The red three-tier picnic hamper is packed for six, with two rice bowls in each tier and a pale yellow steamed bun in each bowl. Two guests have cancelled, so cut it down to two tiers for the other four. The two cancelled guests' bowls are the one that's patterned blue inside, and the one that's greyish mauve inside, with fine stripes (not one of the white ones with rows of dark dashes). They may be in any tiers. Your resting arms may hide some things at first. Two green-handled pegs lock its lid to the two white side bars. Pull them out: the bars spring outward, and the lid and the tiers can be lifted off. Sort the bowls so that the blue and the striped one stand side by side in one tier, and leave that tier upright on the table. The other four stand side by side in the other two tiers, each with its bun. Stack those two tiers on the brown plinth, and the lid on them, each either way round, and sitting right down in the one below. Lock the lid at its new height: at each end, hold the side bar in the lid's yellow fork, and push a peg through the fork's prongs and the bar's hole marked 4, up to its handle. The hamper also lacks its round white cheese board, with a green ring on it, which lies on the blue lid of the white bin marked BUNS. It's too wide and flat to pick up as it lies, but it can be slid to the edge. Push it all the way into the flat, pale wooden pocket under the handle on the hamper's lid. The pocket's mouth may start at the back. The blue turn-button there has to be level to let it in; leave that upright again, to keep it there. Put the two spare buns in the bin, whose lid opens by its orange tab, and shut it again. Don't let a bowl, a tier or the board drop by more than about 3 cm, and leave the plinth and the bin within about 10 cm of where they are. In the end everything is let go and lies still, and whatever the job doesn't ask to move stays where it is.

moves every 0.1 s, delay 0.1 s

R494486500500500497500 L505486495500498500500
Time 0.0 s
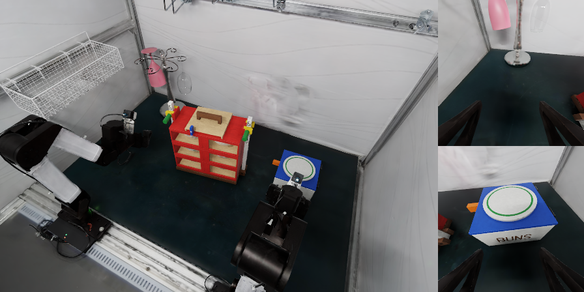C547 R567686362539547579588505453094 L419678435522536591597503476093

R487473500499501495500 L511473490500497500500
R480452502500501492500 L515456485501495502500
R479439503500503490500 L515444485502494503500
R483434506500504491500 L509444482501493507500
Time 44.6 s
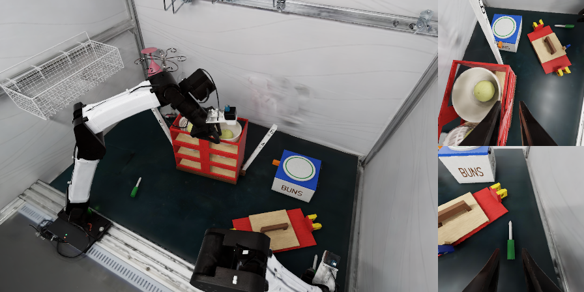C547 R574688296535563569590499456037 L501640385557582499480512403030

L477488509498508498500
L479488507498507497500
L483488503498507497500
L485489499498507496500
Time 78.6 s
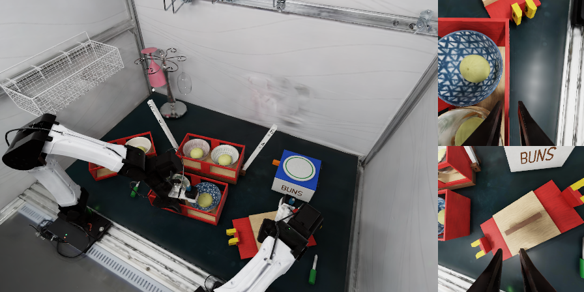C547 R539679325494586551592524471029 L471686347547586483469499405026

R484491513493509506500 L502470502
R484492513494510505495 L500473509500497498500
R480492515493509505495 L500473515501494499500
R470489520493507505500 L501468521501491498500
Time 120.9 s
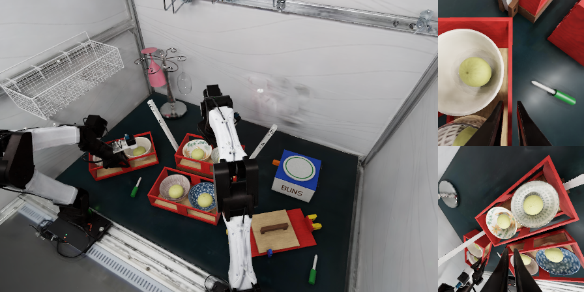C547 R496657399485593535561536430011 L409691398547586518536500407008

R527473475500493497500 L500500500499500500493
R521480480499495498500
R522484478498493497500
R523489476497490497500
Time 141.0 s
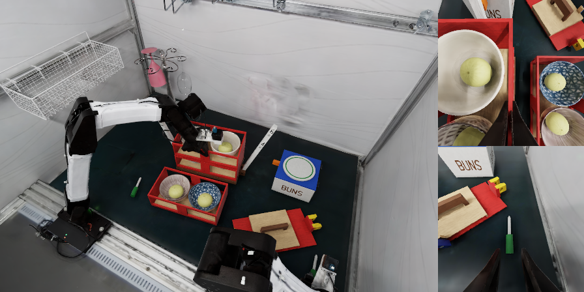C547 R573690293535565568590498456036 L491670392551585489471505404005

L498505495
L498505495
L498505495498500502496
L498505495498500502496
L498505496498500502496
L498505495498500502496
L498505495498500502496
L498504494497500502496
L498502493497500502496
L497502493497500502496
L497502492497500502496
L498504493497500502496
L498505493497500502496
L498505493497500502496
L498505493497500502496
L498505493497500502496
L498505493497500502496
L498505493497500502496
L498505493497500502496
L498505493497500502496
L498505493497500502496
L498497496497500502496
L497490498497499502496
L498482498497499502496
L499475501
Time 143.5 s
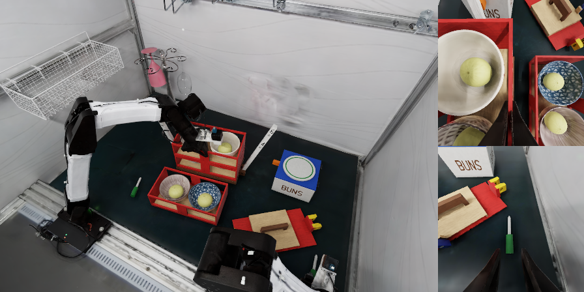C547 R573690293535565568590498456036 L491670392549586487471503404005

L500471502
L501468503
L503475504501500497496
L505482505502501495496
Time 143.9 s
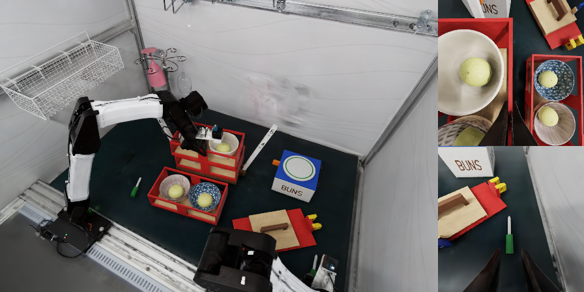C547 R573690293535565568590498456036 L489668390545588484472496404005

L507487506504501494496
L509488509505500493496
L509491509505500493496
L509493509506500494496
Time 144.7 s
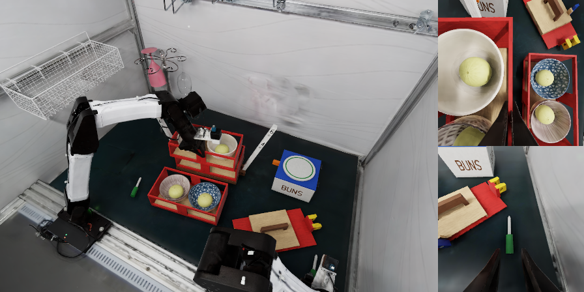C547 R573690293535565568590498456036 L488669390546587483472496404005

L510494509505500495496
L510495509505500495496
L510495509505500495496
L510494509505500495496
L510495509505500495496
L509495509505500495496
L509495509504500496496
L509495508504500496496
L508494507503500496496
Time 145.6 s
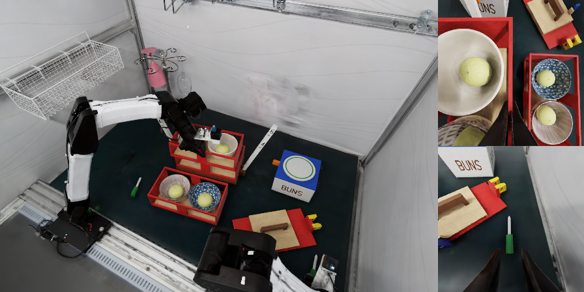C547 R573690293535565568590498456036 L489669390547587484471498404005

L506494507503500497496
L504494505502500497496
L503494504
L502493503
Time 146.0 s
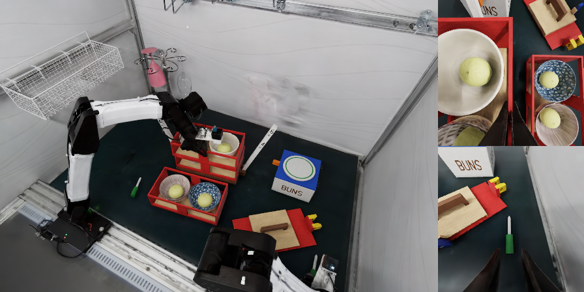C547 R573690293535565568590498456036 L490670391548587486471500404005

L501492501
L501492500
L501492499
L501492499
L501492499
L501492499
L501492499
L501493498
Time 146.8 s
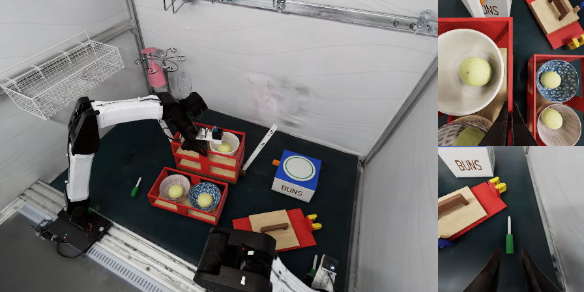C547 R573690293535565568590498456036 L490669392548587486471501404005

L501494498
L501495498
L500496499
L500496500
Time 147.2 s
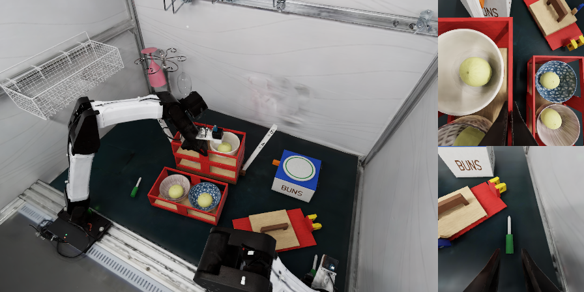C547 R573690293535565568590498456036 L491669391548586486471500404005

L500497500
L500497500
L501495501
L502493503502500499496
L502494503
L501497502
hold
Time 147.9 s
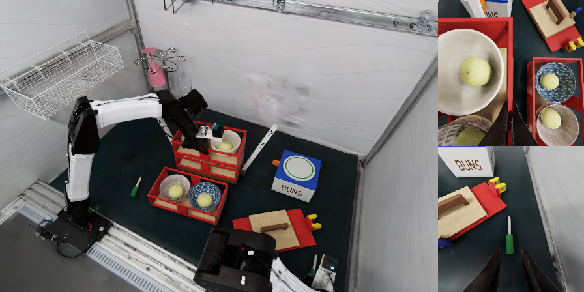C547 R573690293535565568590498456036 L491667392550586486471501404005

hold
L499501501
L499501502
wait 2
L499504501
L498506501501501501496
L498509501
L498512501
L498512500
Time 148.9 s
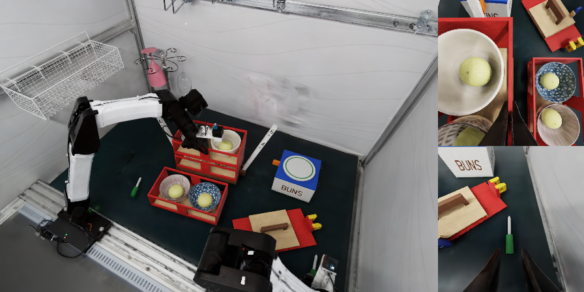C547 R573690293535565568590498456036 L491667392550586486470502405005

L498514500
L498515501
L499512501
L499510501
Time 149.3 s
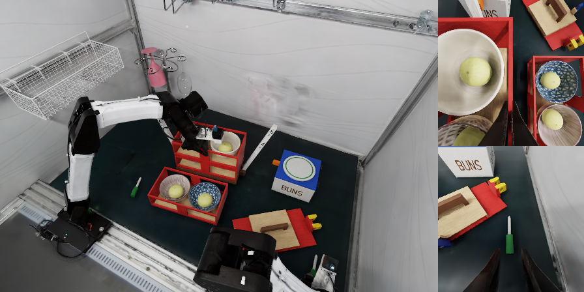C547 R573690293535565568590498456036 L491669391549586486469501405005

L499508502
L499507501
L499507501
L498507501
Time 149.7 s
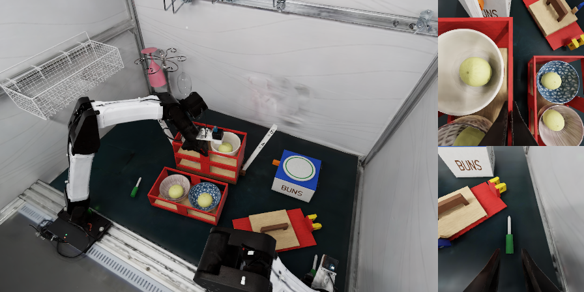C547 R573690293535565568590498456036 L491670392549586486469502405005

L498506501
L499504501
L499504501
L499504501
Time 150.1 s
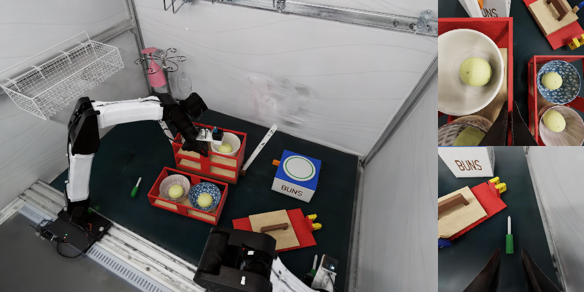C547 R573690293535565568590498456036 L491670392549586486469502405005

L499504501
L499504501
L499504501
L499504501
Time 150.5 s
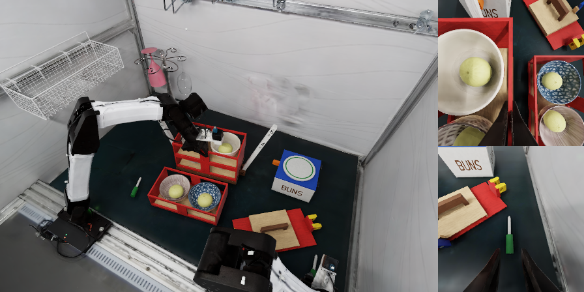C547 R573690293535565568590498456036 L491670392550586486469502405005

L499504501
L499504501
L499504501
L499503501
L499503501
L499503501
L499503501
L499503500
L499503500
L499503500
L499503500
L499503500
L499503500500500501522
L499503501500500501522
L497503499498499502517
L491506492494498505500
L491506492494498505500
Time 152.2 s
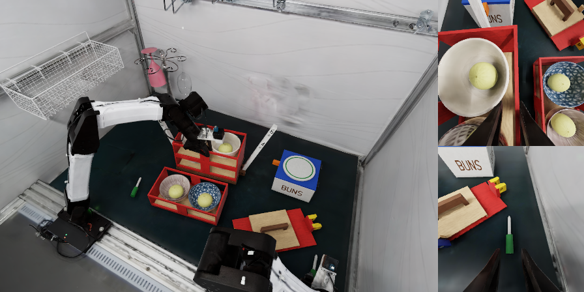C547 R573690293535565568590498456036 L493670394552585490468508406026

L491506492494498505500
L493492491495499505500
L495477490495499504500
L498461492496500503500
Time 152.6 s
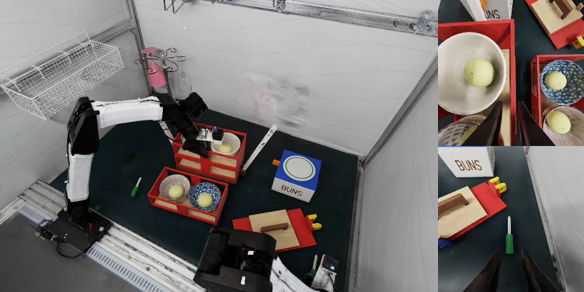C547 R573690293535565568590498456036 L491666393550586488469505405026

L501454493
L509469482497498506500
L517489471495496511500
L516508470495495514500
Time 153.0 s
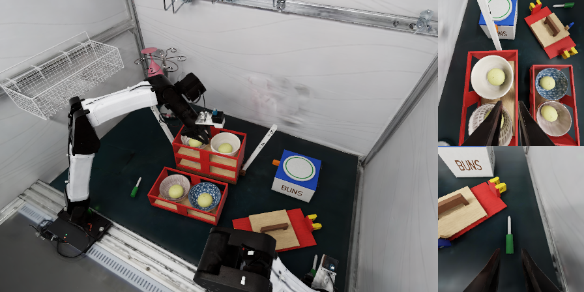C547 R573690293535565568590498456036 L496650390552585491471508405026

L520518466495495512500
L520520469497493510500
L527516471499491506500
L524512478500493503500
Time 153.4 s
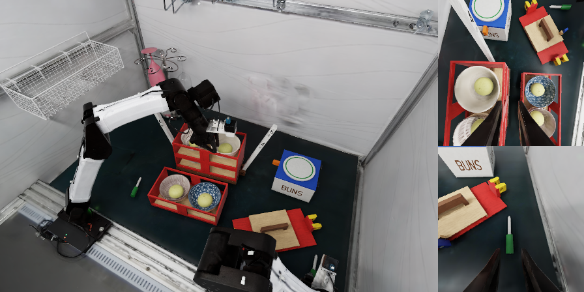C547 R573690293535565568590498456036 L502653381546588491474503403026

L526513477500493501505
L530513478500492499505
L537515475501491497500
L533514479501493498500
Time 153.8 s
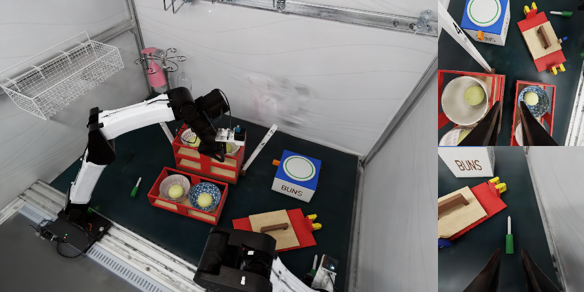C547 R573690293535565568590498456036 L508655373547588494480504402031

L534514478501492496500
L536514479501491495500
L540515476501490494500
L533517480500492496500
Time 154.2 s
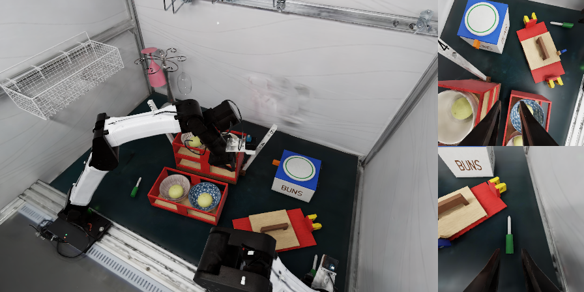C547 R573690293535565568590498456036 L517657366551586498486505401031

L534520477500492495506
L535518477501490493506
L539518474501489491500
L531520477500492494500
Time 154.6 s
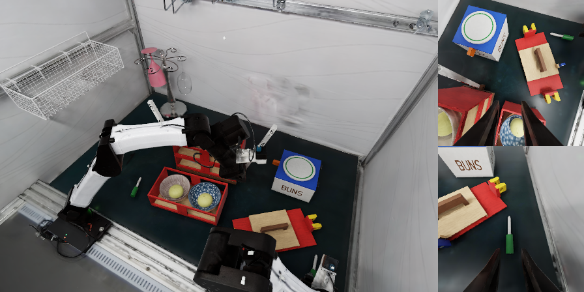C547 R573690293535565568590498456036 L527660357557582502494506400036

L530527475500492494500
L529530476500490494500
L532531472500489492500
L528525477500491493500
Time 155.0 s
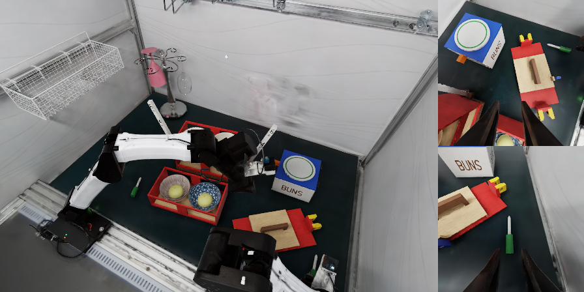C547 R573690293535565568590498456036 L532665350560580505501505400036

L527527474500492491500
L527528474500491489500
L528530473500491488500
L524521478500493490500
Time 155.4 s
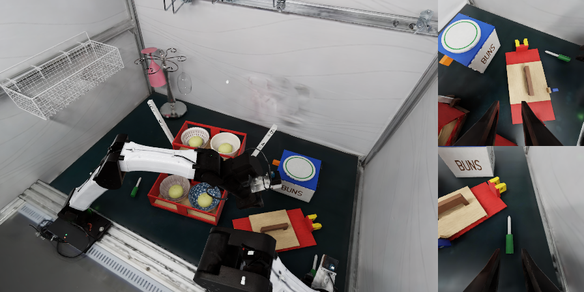C547 R573690293535565568590498456036 L538672342565575509508505400036

L523519480499494488500
L520519484500494488500
L518522485500494488500
L517516486500495489500
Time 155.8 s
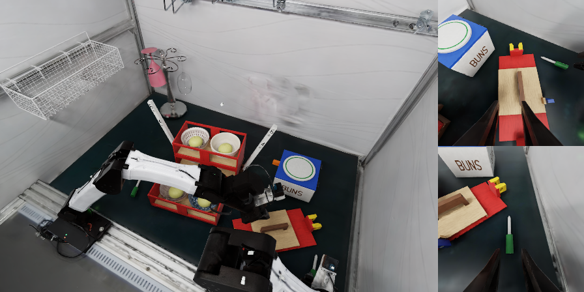C547 R573690293535565568590498456036 L541678337571570511512503401036

L517513486500496488500
L515514488500496489500
L512517491501496490500
L511516492501497490500
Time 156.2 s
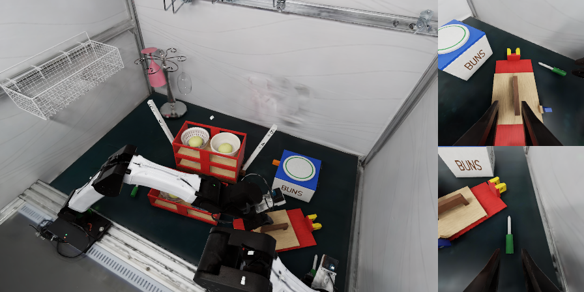C547 R573690293535565568590498456036 L544679334577563512515501401036

L510515492501498491500
L510514491501498491500
L510513491501498491500
L508513491500498493500
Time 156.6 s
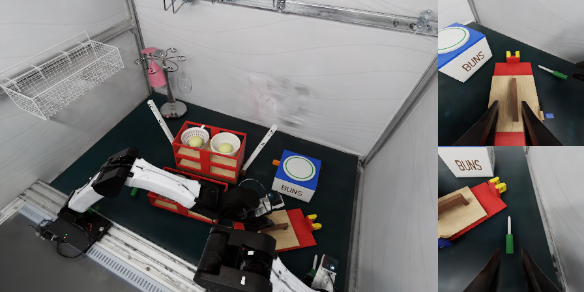C547 R573690293535565568590498456036 L546681332582556514516500401036

L506514492500498496500
L505513494
L504512495
L503513495
